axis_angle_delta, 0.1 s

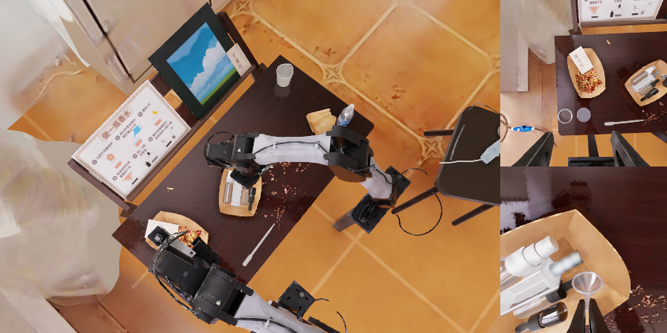R 330 -18 45, -4 -7 -100, 8 -99 7, 5. L 269 270 302, 46 -1 -89, -1 -100 0, 59. Camera 128 215 1230, 18 -20 -96, -75 -67 0

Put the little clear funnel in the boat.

right position: 0.0 0.0 -0.6; rotation: 0.77 0.19 -0.61 0.5; gripper: 0.0
left position: 0.0 0.0 0.0; rotation: -0.06 -0.51 -0.86 0.1; gripper: 6.0
